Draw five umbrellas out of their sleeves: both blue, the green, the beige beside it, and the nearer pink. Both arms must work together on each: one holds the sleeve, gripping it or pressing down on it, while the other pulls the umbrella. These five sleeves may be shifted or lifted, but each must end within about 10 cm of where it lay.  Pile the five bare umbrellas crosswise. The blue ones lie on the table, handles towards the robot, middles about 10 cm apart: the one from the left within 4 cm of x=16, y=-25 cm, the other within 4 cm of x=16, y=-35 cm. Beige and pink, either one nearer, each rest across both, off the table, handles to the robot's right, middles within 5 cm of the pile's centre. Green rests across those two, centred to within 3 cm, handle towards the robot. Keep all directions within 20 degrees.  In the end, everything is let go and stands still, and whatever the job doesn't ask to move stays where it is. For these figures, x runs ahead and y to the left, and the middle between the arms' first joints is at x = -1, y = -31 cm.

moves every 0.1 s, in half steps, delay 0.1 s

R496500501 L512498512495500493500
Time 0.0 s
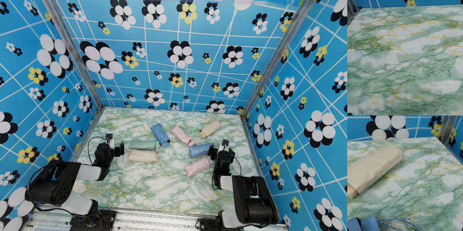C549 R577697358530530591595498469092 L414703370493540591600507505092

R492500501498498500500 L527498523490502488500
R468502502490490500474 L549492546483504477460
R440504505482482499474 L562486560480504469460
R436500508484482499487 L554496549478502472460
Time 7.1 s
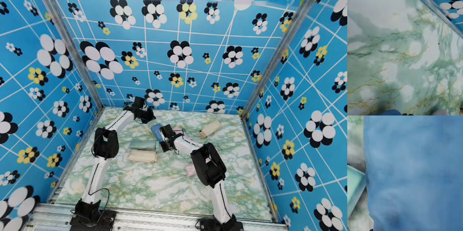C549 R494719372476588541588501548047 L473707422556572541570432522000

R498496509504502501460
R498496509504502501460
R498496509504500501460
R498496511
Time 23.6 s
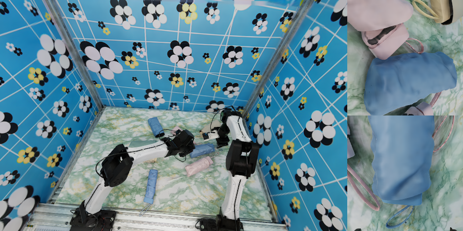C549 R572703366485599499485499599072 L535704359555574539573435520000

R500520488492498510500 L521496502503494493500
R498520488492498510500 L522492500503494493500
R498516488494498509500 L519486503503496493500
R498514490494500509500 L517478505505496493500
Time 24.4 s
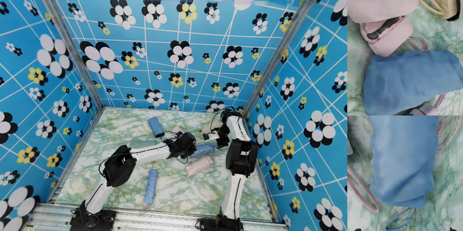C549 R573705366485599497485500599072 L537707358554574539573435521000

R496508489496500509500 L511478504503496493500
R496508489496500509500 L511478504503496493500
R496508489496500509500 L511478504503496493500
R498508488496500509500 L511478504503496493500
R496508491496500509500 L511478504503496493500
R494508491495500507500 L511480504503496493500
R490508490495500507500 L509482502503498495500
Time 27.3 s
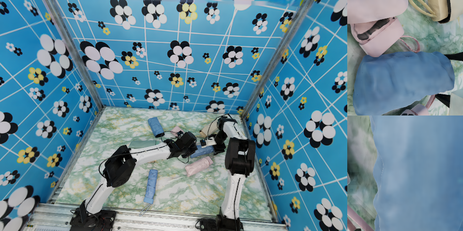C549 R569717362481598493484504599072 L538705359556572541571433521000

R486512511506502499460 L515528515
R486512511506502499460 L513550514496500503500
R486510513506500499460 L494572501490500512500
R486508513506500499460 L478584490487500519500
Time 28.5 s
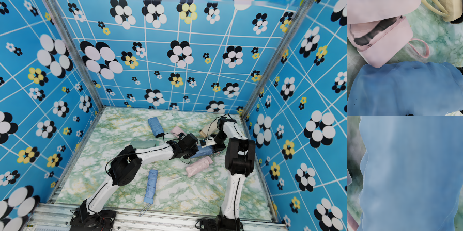C549 R569717362481598492484505599044 L541712360555573540572434523000

R584478533508510499490 L451594468479502528500
R572480527508510499490 L451594468479502528500
R574482525510514498490 L451596468479502530500
R574482525509516496490 L451596468479502530500
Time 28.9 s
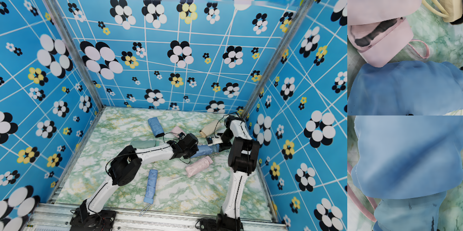C549 R580716364480598492488506599044 L541712361554573541572434523000

R564482525509516496490 L452594470479502528500
R574482515509522496490 L451594468479502528500
R580482503509528496490 L451594468479502528500
R569484501507526497490 L451596468479502528500
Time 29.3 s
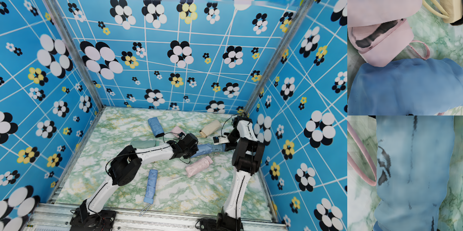C549 R591716364480598494496505600044 L540712361554573541572434523000

R571484491507530497490 L451594468479502528500
R570484483507532497490 L451594468479502528500
R546484487506526497490 L453594468479502528500
R534458487506522497490 L453594468479502528500
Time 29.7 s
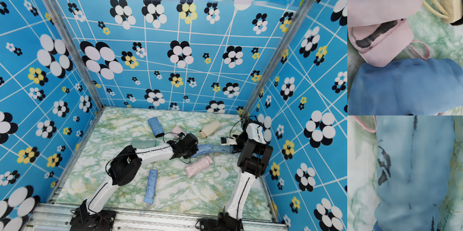C549 R602717361479598497511505599044 L540712361554573541572434523000

R530436488505518495490 L451596468479502528500
R516408489507516495490 L451594468479502528500
R506380489507512495490 L451594468479502528500
R495356493509510494490 L451594468479502528500
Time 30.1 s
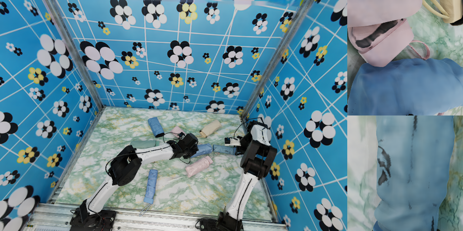C549 R606715358478598498519507598044 L540712361554573541572434523000

R466368482509516494490 L458584471482502526500
R440392462506522497490 L463572476484502521500
R425418449502528500490 L470562479487502519500
R416442455504530499490 L479540486490502512500
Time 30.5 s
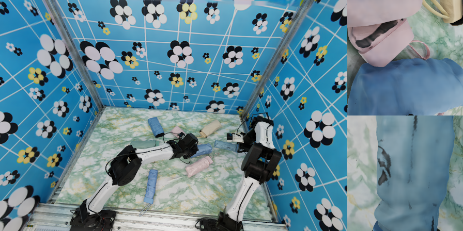C549 R602701354480598501526505596044 L540712361554573541572434523000

R418460465507534497490 L488516492495502507500
R423468468511538496490 L498492498500502500500
R447468488515532495490 L500490500
R450466493517534495490 L493470497502502498500
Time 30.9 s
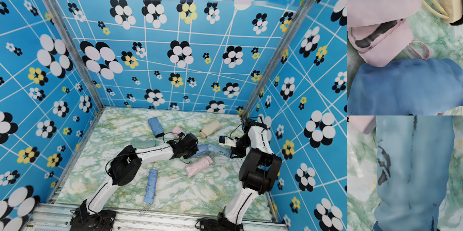C549 R589699344479598499539509592044 L540711361554573541572434523000

R444468492517536495490 L487450494
R429472479515538495490 L480432492
R443470488515530495490 L480430490
R445470490515532495490 L461428489503502495500
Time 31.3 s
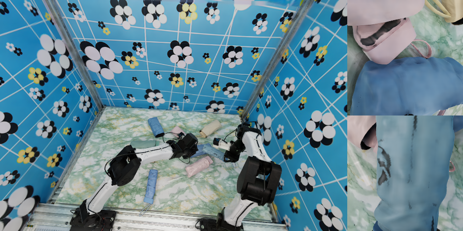C549 R578698338481598502551508585044 L539710360553574540573435523000

R445474490517536495490 L443434488505502493500
R433478478515538495490 L427442489505502493500
R446474486516532497490 L449438501506502491500
R449472491518534497490 L450436505510504488500
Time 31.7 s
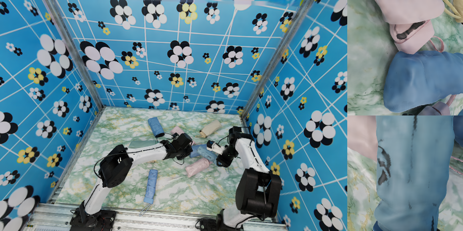C549 R566697331483598505563507577044 L527708357550577539574438526000

R447476490518538497490 L445442500510506486500
R433480480515540495490 L425452492508506488500
R445476490516534497490 L445448500510506488500
R448476494518536497490 L450444503512506488500
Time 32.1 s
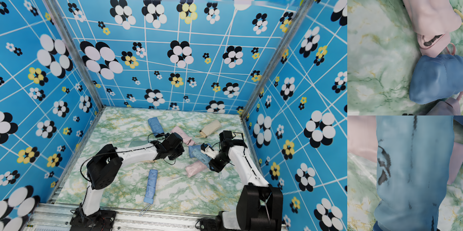C549 R556697325485599507573506568044 L515707356550577539574438527000

R445478490518540499490 L447446500512508488500
R435482480516542499490 L428454493508508490500
R447478490516536501490 L445454498508506488500
R449478491516540501490 L445452500510506488500
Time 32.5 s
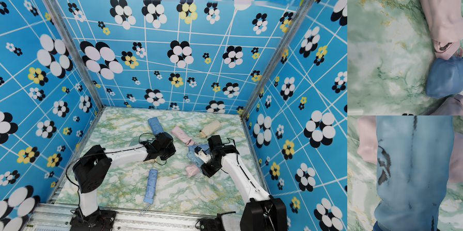C549 R548697319488599509580505560044 L506706355551577539573437527000

R445480488516542499490 L442456497510508488500
R431482478518544499490 L427462491510508490500
R447480490518538501490 L446458496511508492500
R449480491519542503490 L447458498511508492500
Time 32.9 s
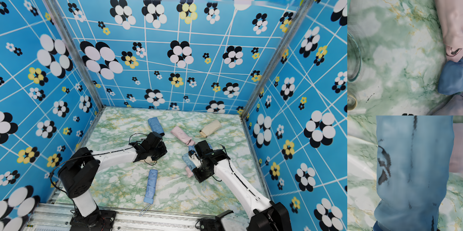C549 R538697313491599510587503549044 L493705354551576540572437528000

R445480490519546503490 L444462494511510492500
R433480480519548503490 L426470487509510492500
R445480490519540505490 L442468493509508492500
R448480492519544505490 L444466494511508492500
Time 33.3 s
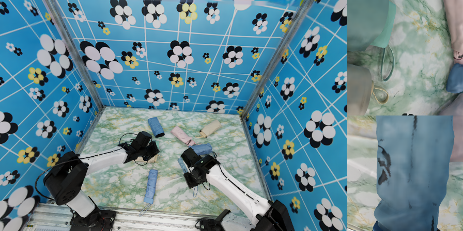C549 R528697306494599511593501537044 L482704354552575541572436528000

R441482491519546503490 L441470491509510492500
R428482485519548503490 L428474483507510495500
R438478497520540506490 L443474488509510494500
R438480504522544508490 L444476484507512495500
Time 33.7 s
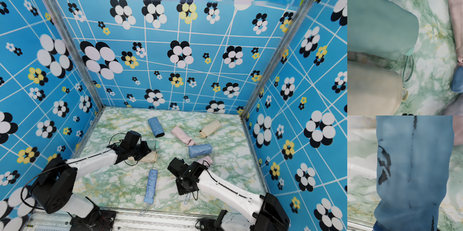C549 R519698299499599512597498523044 L470702354552574542570435528000

R433488502524546510490 L437480481505512495500
R422496494524546508490 L423482478506512497500
R431492501522538510490 L441482481506510497500
R437498510523536512490 L454488480506514497500
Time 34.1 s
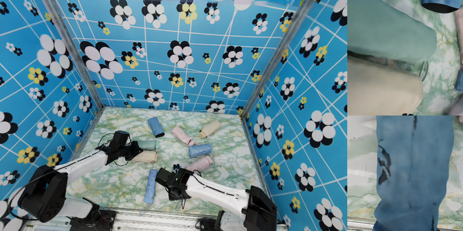C549 R512701293504599512600495508044 L458701353553573543570434528000

R442504515525532514490 L462494481506514497500
R443510513525526514490 L460498481504512497500
R446508514523522514490 L462494483506510497500
R452504517521520514490 L475490484507512495500
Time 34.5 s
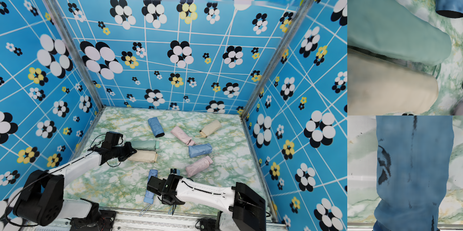C549 R506706290506599513600495496044 L450703352553574542570434528000

R459502520521516512490 L481490485507512495500
R468494522520512510490 L492488487507512495500
R470494522520508510490 L498488490507510497500
R474494523520506508490 L500492490507510497500
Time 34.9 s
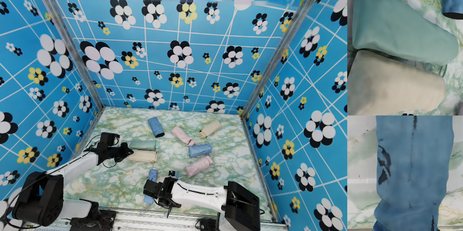C549 R503709289506599514599496490044 L446704352554573541570434526000

R473498521520504508490 L497496493506508497500
R475500521520504508490 L495498495506506497500
R477502521520504508490 L495498497507506497500
R482500522518504507490 L499498496505508495500
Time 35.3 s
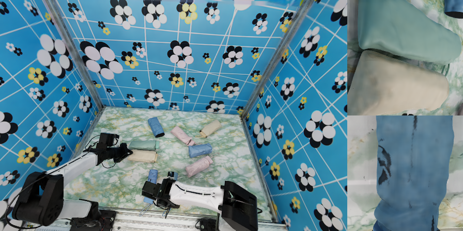C549 R501710289505599515599497488044 L445704351554574541570434526000

R486496521517502505490 L502496498505508495500
R486492523517502505490 L504490499507506495500
R488488523518502507490 L506488499507506497500
R488488523518502507490 L506486499507506497500
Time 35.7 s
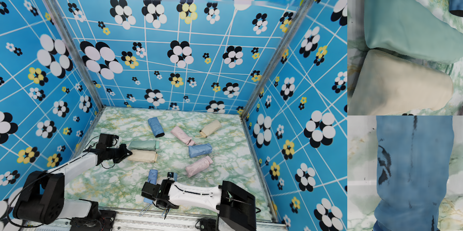C549 R500711289505599515599497488045 L444706351554574540570434526000

R488488523518502507490 L506486499507506497500
R488488523517502505490 L506486499507506497500
R488486521517502505490 L506486499507506497500
R488486523517502505490 L506486499507506497500
R488486523517502505490 L506486499507506497500
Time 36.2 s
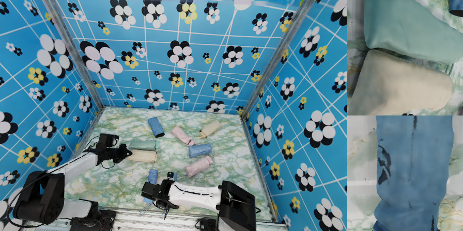C549 R500712289504599515599497488045 L444706351554574540570434526000

R488486523517502505490 L506486499507506497500
R488486523517502505490 L504488501507504497500
R488486523517502505490 L502490502506502497500
R490488520515500505490 L500494502
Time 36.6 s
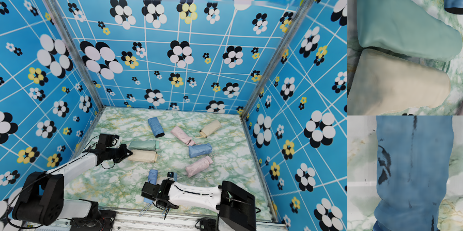C549 R500711290505599516599497487045 L445705351556572540570433523000

R489488516513500506490 L500494502
R492490512509500504490 L500494500
R493490507507500505490 L500494500
R495490507505500505490 L500494500
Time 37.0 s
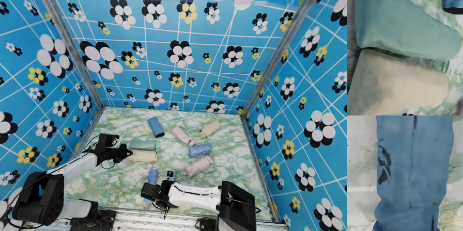C549 R500711291504598520599499487045 L445705351556572540570432523000

R495490505505500503490 L500494502
R495490505 L500494502
R497490505 L500494502
R497490505 L500496500
R495490505 L500496500
R495490505 L500496500
R497490505 L500496500
R497490505 L500496502
R497490505
R497490505
R497490505
R497498505503498504490
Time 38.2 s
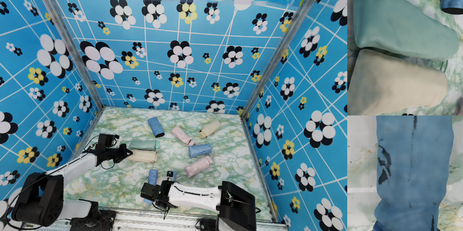C549 R499711291504598521599499487045 L445704351557572541570432522000

R495506505503494504490
R495520505503492504490
R497532505502488502490
R501536504500490500490
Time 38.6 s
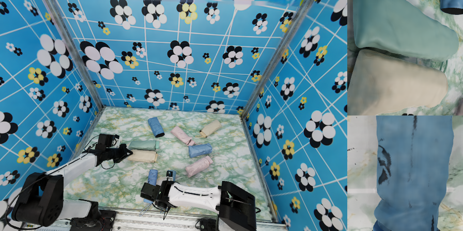C549 R499712292502598522599501488045 L445704351557571541570432522000

R499534504500492500490
R499526504500494500490
R501522504
R503516504500496498519
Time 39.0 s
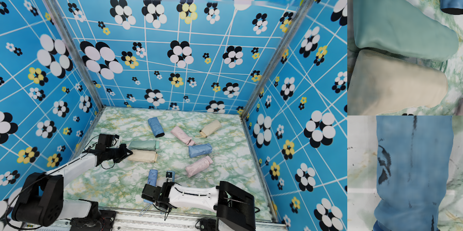C549 R498715292500597523600502491045 L445704351557571541570432522000

R505514503499496496519
R507514503499498496517
R508516499497498496500
R507516497495498497500
